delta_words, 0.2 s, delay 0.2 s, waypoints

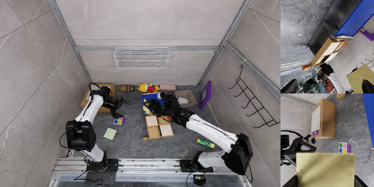R 47 626 416, -74 45 50, 52 85 0, 75. L -104 681 425, 77 64 1, 49 -61 62, 93. Camera 892, 0 76 65, 100 0 0

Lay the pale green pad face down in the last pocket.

R right 43 down 84 near 88 tipnear 10 ccw 11 tipright 44 close 40 L left 77 down 78 near 53 tipaway 30 cw 19 tipleft 24 open 1
